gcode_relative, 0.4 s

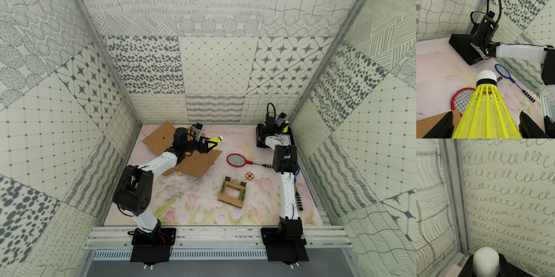R 641 -484 132, 42 -91 0, -91 -42 1, 24. L 400 26 226, 34 -92 -19, -77 -39 51, 64. Camera -94 53 859, 63 0 -77, 0 -100 0

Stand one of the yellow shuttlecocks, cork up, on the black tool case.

T1 G91 G1 X-1.1 Y-1.4 Z-1.2 A0.0 B-0.1 C-0.3 S53.8
T2 G91 G1 X0.0 Y0.0 Z0.0 A0.0 B0.0 C0.0 S58.3
